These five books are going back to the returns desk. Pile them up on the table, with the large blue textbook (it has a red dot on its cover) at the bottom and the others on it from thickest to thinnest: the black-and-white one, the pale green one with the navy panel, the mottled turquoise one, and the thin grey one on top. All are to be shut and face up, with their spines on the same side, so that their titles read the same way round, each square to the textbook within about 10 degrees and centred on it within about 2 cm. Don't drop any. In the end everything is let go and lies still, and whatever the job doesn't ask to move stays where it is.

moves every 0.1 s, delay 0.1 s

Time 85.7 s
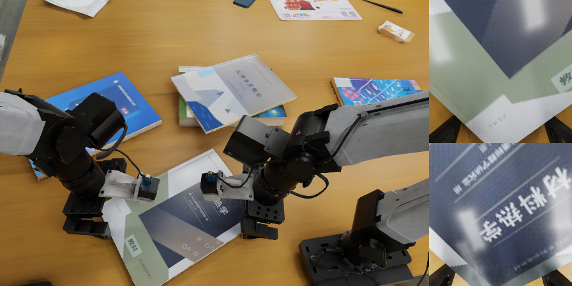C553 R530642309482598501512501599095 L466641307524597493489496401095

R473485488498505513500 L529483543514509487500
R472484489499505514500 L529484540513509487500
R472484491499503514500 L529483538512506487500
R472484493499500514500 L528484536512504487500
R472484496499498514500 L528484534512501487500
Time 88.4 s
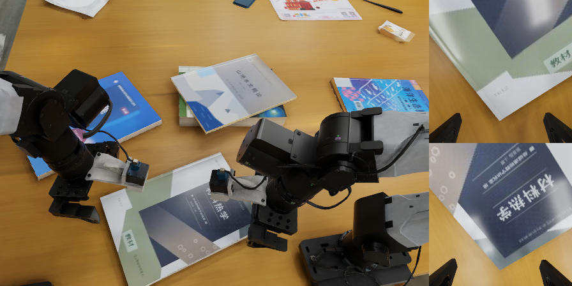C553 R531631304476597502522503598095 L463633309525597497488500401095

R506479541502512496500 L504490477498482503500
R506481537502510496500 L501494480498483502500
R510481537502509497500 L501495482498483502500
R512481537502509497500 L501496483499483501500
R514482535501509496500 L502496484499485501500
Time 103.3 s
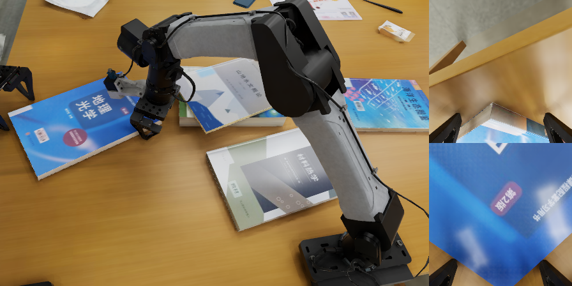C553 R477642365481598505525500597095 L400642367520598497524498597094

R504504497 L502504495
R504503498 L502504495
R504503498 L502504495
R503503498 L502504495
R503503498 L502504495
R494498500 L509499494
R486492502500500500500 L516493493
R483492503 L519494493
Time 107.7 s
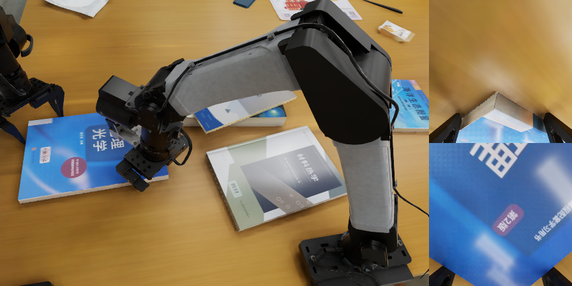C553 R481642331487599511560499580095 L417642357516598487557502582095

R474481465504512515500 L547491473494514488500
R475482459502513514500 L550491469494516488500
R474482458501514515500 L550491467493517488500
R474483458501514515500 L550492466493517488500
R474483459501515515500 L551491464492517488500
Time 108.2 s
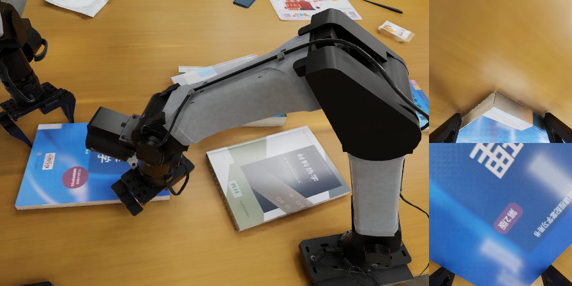C553 R483642317490598518574495567095 L424642352513598484570502571095

R500500500500500500500 L500500500500500500500
R500500500500500500500 L500500500500500500500
R497499505500497501500 L497500503500496499500
R498499507499496501500 L500500503
R497499505500496501500 L500500503
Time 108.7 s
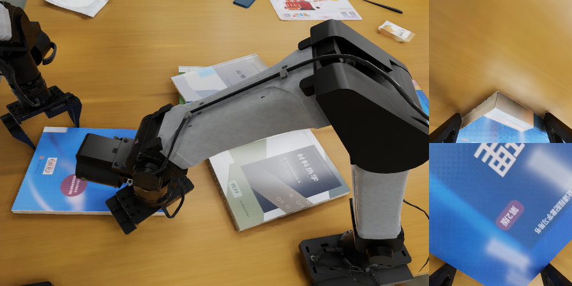C553 R483642312490598520578495563095 L426642351512598483573503568095

R497498505500496501500 L500499503
R497498505500497501500 L500500503
R497498505501497501500 L500500503
R497498505501497501500 L500500503
R497498505501497501500 L500500503
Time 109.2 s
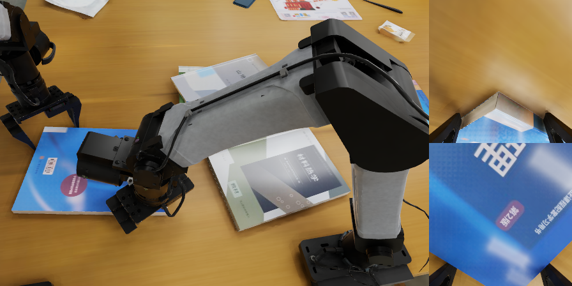C553 R483642312490598519577496563095 L426642351513598483572503569095

R501498500501497501500 L497499507
R504497496501497501500 L493499511
R508496492501497501500 L490498514
R511495491 L487497516
R510484491 L489485510501502501500
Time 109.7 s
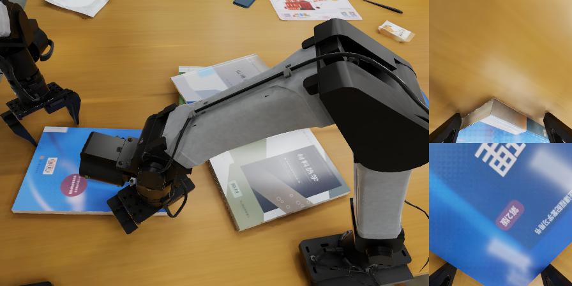C553 R483642312487597519577498563095 L425642355515597484570501572095

R509472492 L492474503500503502500
R506458495 L494460497500504502500
R501444498 L496451494499504502500
R493447500501500504500 L496458493500504502500
R492459500501500506500 L496466494501504502500
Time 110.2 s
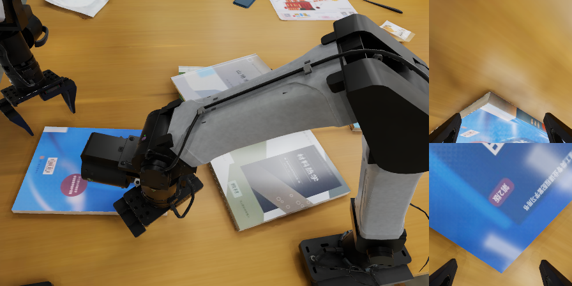C553 R486634310492598519576494565095 L424635358516597483569502572095

R497474500501500504500 L496475493501504502500
R499482499 L496479494502504502500
R497482500501500504500 L495480497503504502500
R495482500501500505500 L495481498504504502500
R494482500501500505500 L495482499504504502500
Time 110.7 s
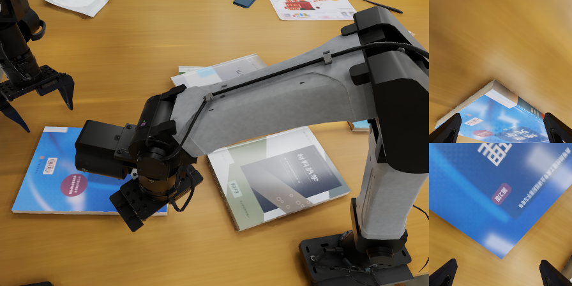C553 R487631310492598519576494565095 L424631356515597482570502572095

R494486500501500504500 L496488499503503502500
R495492500 L497496499
R497497501 L498502499
L499503499
L499503500
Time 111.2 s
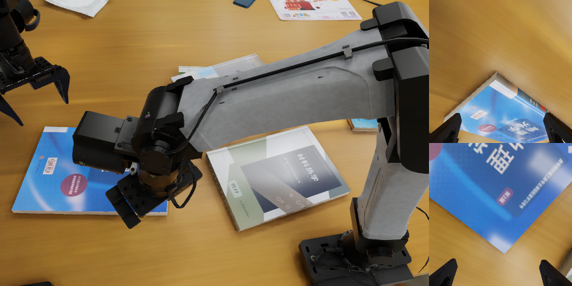C553 R486628309489598519576496565095 L422628356513598484572501570095

L500503500
L501503500
L501503500
L501503500
L501503500
L501503500
L501503500
L501503500
L501503500
L501503500
L500503500
L501503500
L501503500
R501503501500500502500 L501504500499501499500
R502506501500499503500 L501506500499502498500
R505509501501498503500 L501507500500502498500
R506511501501497504500 L501506501501503498500
R505511501501497504500 L501505501502503498500
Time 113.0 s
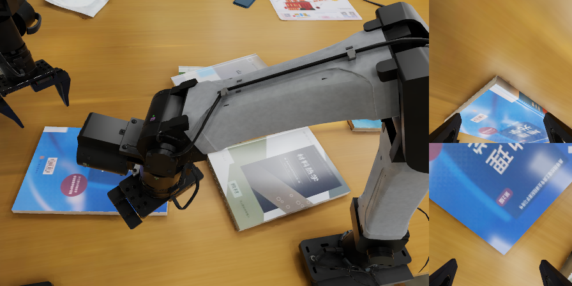C553 R486629309486597520576497565095 L422630356513598483572502569095

R503508501501497504500 L501503502502503498500
R500504501500498503500 L500502502
R500503501 L500500502
R501502500
R502503500
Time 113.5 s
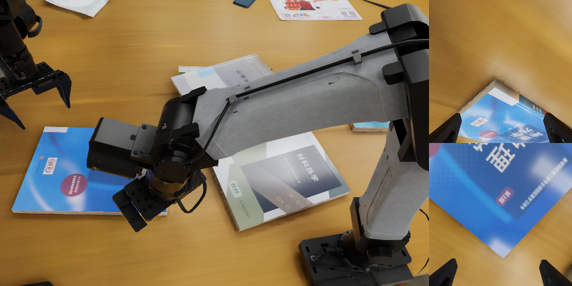C553 R486630310483596520575499567095 L422631357513598484574501567095

R503503500
R503503500
R503502499
R501501499
hold
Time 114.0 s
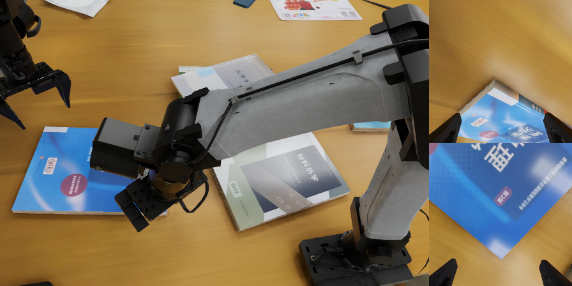C553 R487631310483596520574499567095 L422631357514598485574500567095

hold
hold
hold
R501510498 L499508500
R501517497500502500500 L498515500
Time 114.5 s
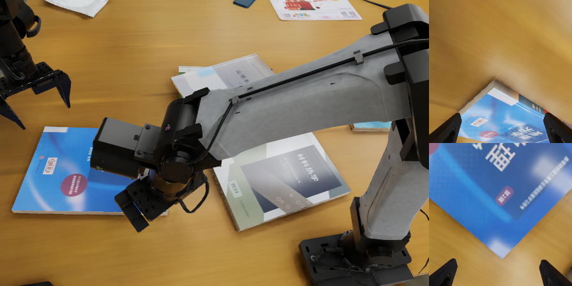C553 R487631310482596520574500567095 L422631357515598485574499567095

R501521497 L497519500500501501500
R499521497 L497519502
R497520498500503499500 L497515503
R496520499500503498500 L499511502
R496520501500502498500 L501509501
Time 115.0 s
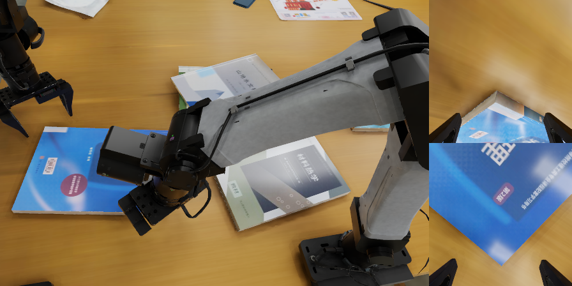C553 R487636310481596520575501566095 L422637356515598484575500567095

R496518502 L502509499
R495516503 L504508499
R496517504 L505507498
R498516503500501497500 L504504500
R499513501500501497500 L502501502
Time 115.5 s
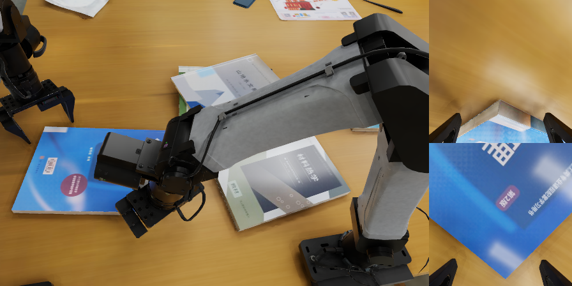C553 R486639310481596520575501566095 L422641354515597483575500567095

R499510501 L502498504
R499509501 L502497504
R499509501 L502497503
R499509501 L502497502
R499507501 L502497502
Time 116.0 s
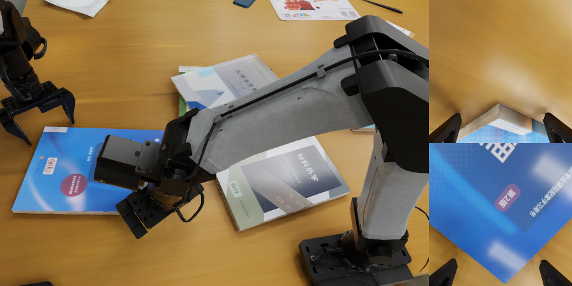C553 R486641310483597520575500566095 L422642354515598484575500567095

R497502501 L502497502
R496498501 L501497502
R498498501 L500497502
L499497502
L499497502
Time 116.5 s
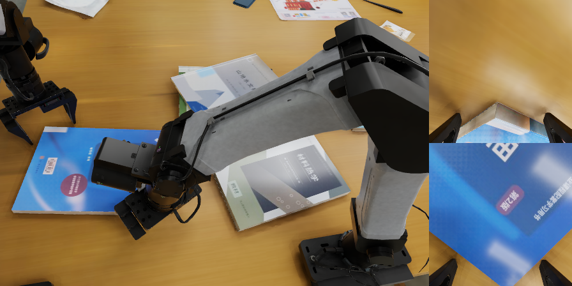C553 R485641310483597520575500566095 L423642354515598484574500567095

L499497502
L499497502
L499497502
L499497502
L499497501
L499497501
L499497501
L499497501
L499498501
L499498501
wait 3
